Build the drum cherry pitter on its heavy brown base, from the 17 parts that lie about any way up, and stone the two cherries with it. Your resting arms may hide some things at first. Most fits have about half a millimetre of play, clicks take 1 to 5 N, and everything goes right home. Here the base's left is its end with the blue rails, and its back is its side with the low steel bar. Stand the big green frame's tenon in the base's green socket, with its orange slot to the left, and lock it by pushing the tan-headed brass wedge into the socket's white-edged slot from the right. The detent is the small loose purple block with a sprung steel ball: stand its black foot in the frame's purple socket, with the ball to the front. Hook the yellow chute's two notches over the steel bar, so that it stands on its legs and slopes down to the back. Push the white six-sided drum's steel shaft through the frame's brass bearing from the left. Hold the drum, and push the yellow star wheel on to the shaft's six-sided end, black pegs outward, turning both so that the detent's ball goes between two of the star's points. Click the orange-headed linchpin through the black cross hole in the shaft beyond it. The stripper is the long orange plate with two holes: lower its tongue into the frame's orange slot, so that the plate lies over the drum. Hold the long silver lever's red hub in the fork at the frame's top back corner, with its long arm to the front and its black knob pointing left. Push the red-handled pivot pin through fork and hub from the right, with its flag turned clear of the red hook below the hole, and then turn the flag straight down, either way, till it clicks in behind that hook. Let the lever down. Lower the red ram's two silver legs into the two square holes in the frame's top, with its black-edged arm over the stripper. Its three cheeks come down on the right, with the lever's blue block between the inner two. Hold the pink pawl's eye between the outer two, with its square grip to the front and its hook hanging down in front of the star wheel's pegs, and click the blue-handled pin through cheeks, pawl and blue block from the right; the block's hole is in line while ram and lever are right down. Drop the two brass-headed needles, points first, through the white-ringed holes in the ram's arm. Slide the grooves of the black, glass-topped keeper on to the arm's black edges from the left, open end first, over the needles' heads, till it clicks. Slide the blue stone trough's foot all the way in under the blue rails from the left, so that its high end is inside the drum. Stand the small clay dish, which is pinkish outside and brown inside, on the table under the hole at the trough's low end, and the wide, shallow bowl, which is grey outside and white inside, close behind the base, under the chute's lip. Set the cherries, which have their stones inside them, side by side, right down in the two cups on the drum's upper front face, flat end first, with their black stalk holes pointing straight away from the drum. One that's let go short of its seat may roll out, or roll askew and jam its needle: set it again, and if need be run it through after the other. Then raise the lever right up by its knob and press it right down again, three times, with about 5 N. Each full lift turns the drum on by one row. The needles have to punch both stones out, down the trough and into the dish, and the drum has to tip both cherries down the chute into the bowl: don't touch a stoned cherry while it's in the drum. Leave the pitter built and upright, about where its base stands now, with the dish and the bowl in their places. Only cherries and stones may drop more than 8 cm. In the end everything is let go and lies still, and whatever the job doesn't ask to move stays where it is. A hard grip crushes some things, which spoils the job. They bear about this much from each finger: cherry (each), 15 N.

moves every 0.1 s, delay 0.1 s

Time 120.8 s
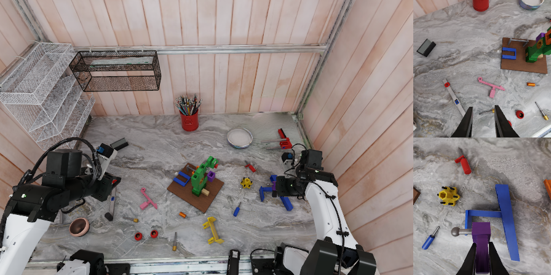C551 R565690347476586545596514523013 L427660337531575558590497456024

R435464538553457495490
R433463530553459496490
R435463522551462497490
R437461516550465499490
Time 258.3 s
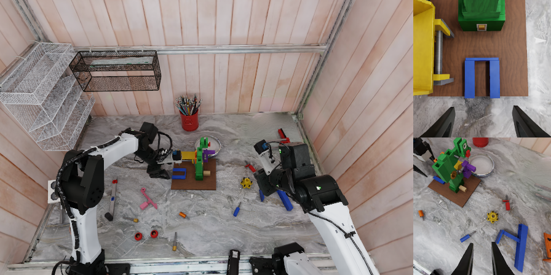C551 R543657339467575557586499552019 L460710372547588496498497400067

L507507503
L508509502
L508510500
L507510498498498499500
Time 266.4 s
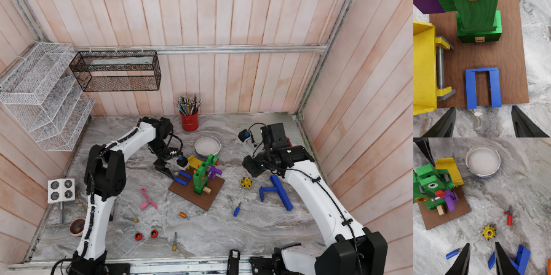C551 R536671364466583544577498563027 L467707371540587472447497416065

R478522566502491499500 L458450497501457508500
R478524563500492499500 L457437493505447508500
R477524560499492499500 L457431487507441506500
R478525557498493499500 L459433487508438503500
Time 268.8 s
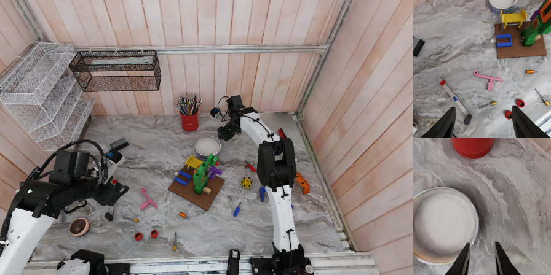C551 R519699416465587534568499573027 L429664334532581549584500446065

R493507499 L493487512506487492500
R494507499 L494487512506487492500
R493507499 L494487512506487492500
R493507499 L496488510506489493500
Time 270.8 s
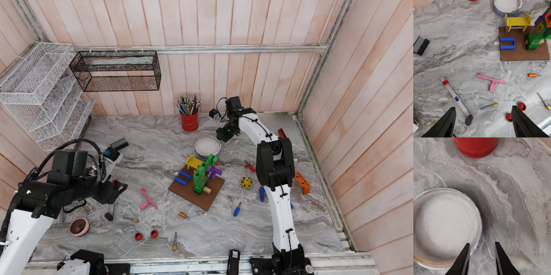C551 R517701416463587532567501574027 L427663335531580552586500449065

L498490507504491493500
L498490507504492494500
R498508503 L498490507504492494500
R496514506 L498490507504492493500
R494518507 L498490507504492493500
R495516506 L499490507504492493500
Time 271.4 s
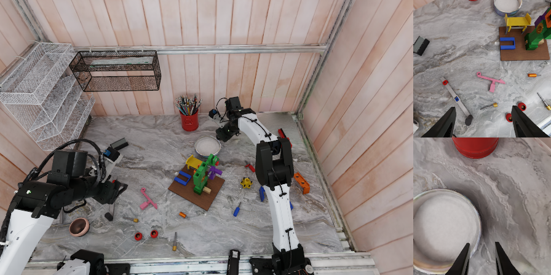C551 R516704417463587532567501575027 L427663335530580552586500450065

R495511505 L499490507504492493500
R495506505 L499490507504492493500
R496505506 L499490507504492493500
R496506505 L499490507504492494500
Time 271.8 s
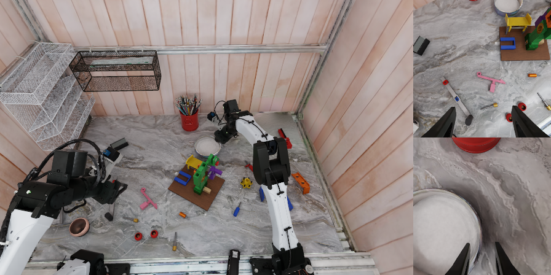C551 R515708418463588531566501575027 L427663335530580552586500450065

R497507504 L499490507504492494500
R496507504 L499491506504492494500
R495506504 L499492506503493494500
R496504503 L499493505503493495500
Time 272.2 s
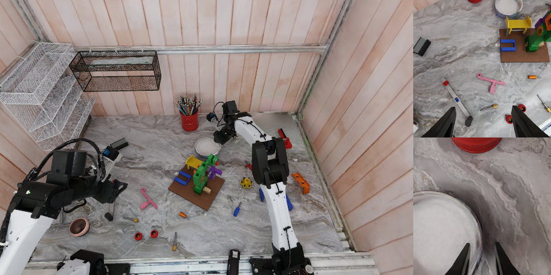C551 R514710419463587531566501576027 L427662336531579554587500451065

R498502502 L499493505503493495500
L498494505503493495500
L498494505503493495500
R501501502 L498494505502493495500
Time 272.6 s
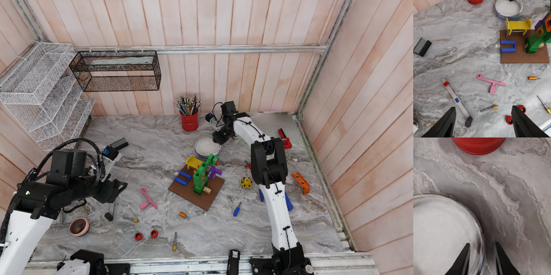C551 R513710419463587531565501576027 L427662336531578554587500451065

R501501502 L499494505502494495500
L499493505502494495500
L499493505502494495500
L498493505502493495500
L498493505502493495500
L499493505502494495500
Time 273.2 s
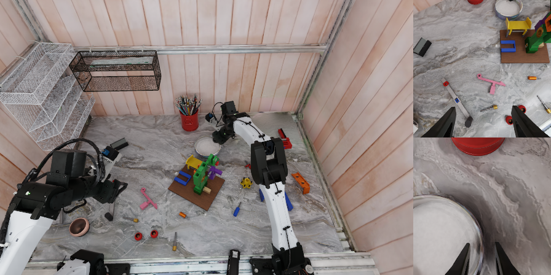C551 R513710419463587532566501575027 L427662336531578554587500451065

L499493505502494495500
L498493505502494495500
L499493505502494495500
L499493505502494495500
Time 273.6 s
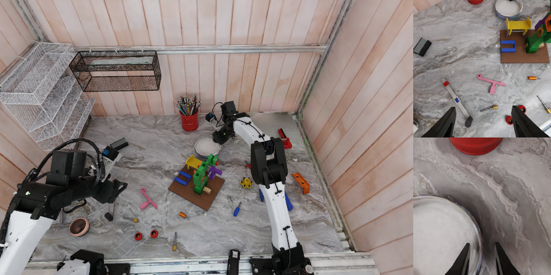C551 R513711420463587532566501575027 L427662336531578554587500451065

L499493505502494495500
L499493505502494495500
L499493505502494495500
L499493505502494495500
L499493505502494495500
L499494504502494496500
L500495503502496496500
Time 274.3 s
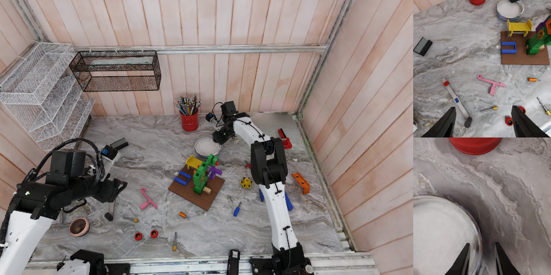C551 R513711420463587532566500575027 L427662336531577555589498454065

L500496502502497498500
L500497501
hold
hold
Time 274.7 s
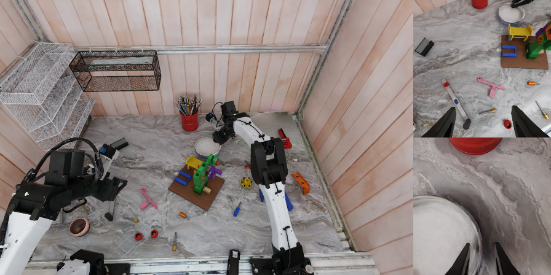C551 R513711420463587532566500575027 L427661337531576557589497455065

R500500500500500500472
R500500500500500500472
R500500500500500500489
R501500499500500500494
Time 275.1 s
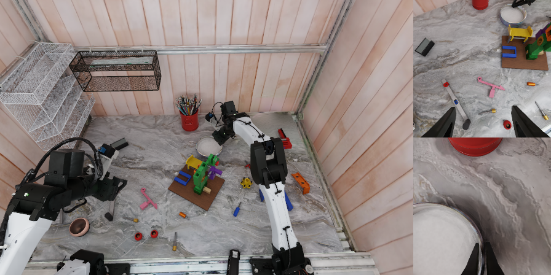C551 R513710420463587532567500575006 L427660337531576557590497456065

R501501499500500500494
R501500499500500500494
hold
hold
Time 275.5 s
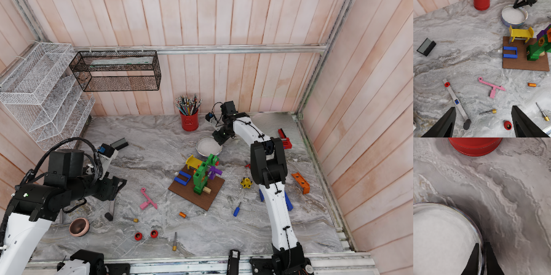C551 R513710420463587532567500575006 L427660337530576558590497457065

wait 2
R499501494
R497501489
R496501485
R494502481
R493503478
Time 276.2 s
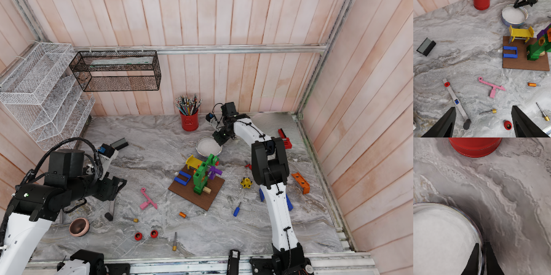C551 R513710419463586535567499574006 L427660337530576558590497457065

R492503475497499499494
R492503475496500499494
R494503476496500499494
R495502479496500499494
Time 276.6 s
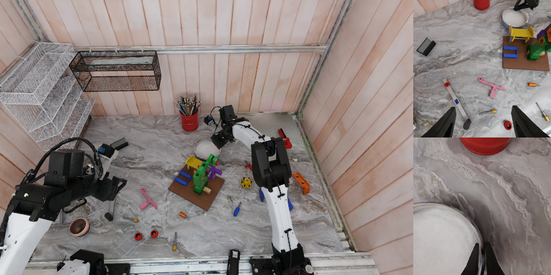C551 R511710415463586536567498575006 L427660337530576558590497457065

R496502479496500499494
R496502479495500499494
R496502478495500500494
R497502480495500500494
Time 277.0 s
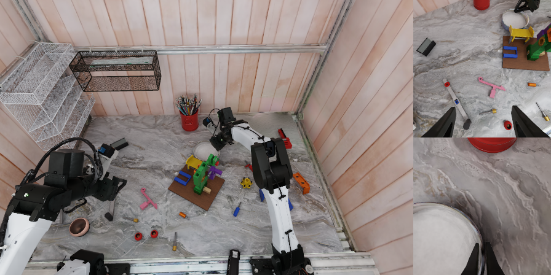C551 R510710412463586536567497574006 L427660337530576558590497457065

R498502482495500500494
R498502484495500500494
R499502485495500499494
R499502485495500499494
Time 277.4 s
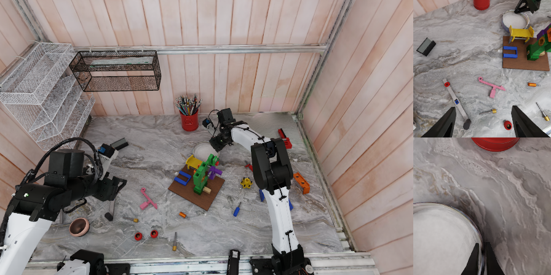C551 R510710411463586536567497574006 L427660337530576558590497457065

R499502485495500499494
R499502485495500500494
R499502485495500500494
R499502485495500500494
R499502485495500499494
R499502485495500499494
R499502487495500499494
R499502488495500500494
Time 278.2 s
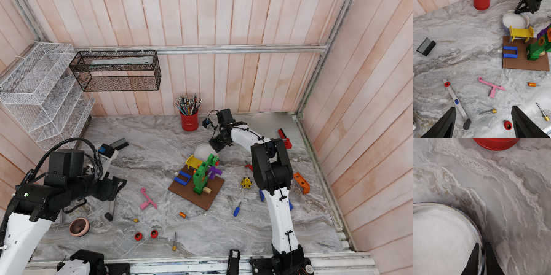C551 R509710411464586536567497574006 L427660337530576558590497457065

R499501488495500500494
R500489491501500501494
R500477494507501503494
R500479494506501502494
R499481499505501502494
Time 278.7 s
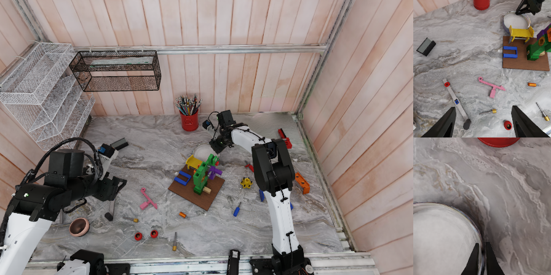C551 R510710407464586536567497574006 L427660337530576558590497457065

R498482505505501502494
R498483506504501502494
R498485505504501502494
R499486505504501502494
R499488504503501501494
R499491502502500501494
R499493501
R499496500501500500494
R500499499500500500494
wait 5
R499493502501500500514 L485504501497493503500
R499488504503500501514 L471507502495485507500
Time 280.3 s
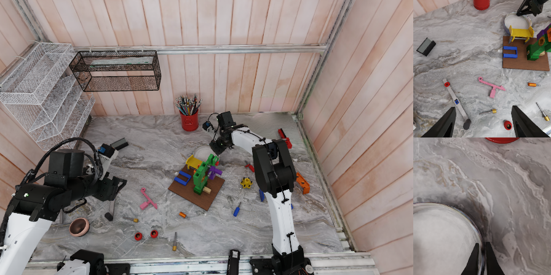C551 R510710407464586536567497574008 L427660337530576558590497457065

R500480502502500501511 L452512505492476512540
R501472500 L437514507490469515540
R505466495501500500500 L428518510489465517524
R508459492501500500500 L424520511489463518500
